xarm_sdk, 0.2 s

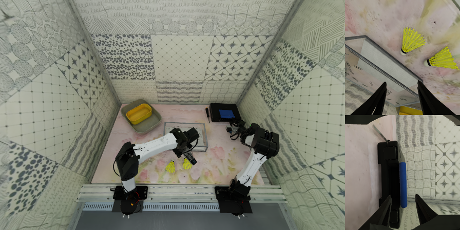R 495 -434 77, 91 37 -16, 18 -2 98, 49. L 216 -10 128, 18 -13 -98, -59 78 -21, 60. Camera -101 56 872, 64 0 -77, 1 -100 0
right.set_servo_cartesian([495.5, -433.8, 77.5, 99.5, -4.9, 111.3])
right.set_gripper_position(451)
left.set_servo_cartesian([216.0, -10.2, 128.4, -167.9, 3.6, -141.9])
left.set_gripper_position(562)

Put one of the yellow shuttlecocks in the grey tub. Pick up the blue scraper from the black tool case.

right.set_servo_cartesian([496.2, -434.2, 75.9, 99.7, -5.1, 111.0])
right.set_gripper_position(443)
left.set_servo_cartesian([199.5, -31.4, 113.4, -179.5, 5.1, -159.6])
left.set_gripper_position(548)
